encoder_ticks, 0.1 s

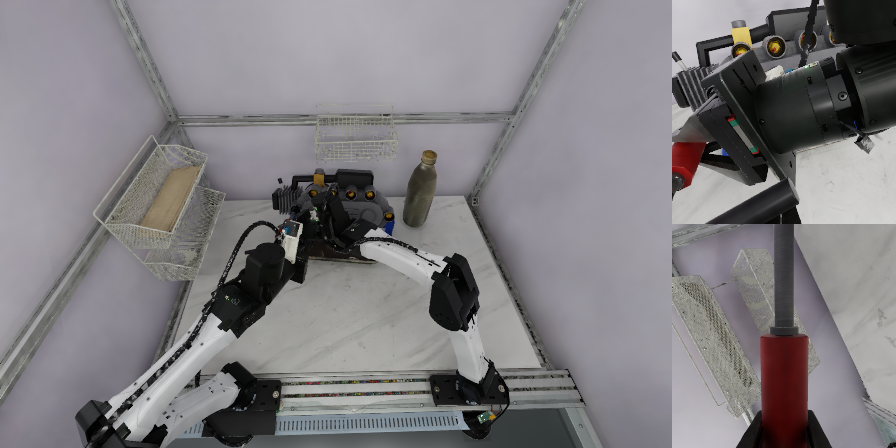R joints 48 122 109 -12 -21 101, 373 199 264, 31 87 -39, -44 -23 -87, 24. L joints -35 54 52 -23 -13 -5, 287 141 293, 84 -34 -41, -38 -92 -2, 0. Camera -118 58 881, 64 -1 -77, -2 -100 0
2597,3434,3291,1908,1810,3193,24,1646,2666,2644,1784,1904,1991,0

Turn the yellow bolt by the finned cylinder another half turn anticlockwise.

2594,3432,3285,1913,1814,3187,0,1733,2691,2742,1736,1964,2014,0
